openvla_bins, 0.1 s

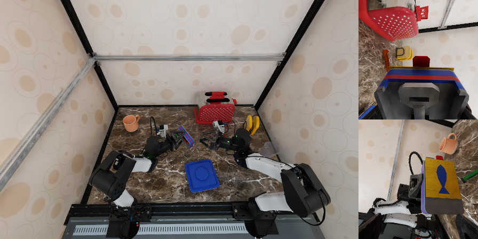R 117 93 754, -96 -19 18, 8 44 89, 94. L 18 89 815, 83 -43 35, 7 -55 -83, 76. Camera 879, 0 -64 -77

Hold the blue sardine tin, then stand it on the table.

128 128 128 128 128 128 255 129 127 128 129 128 128 178
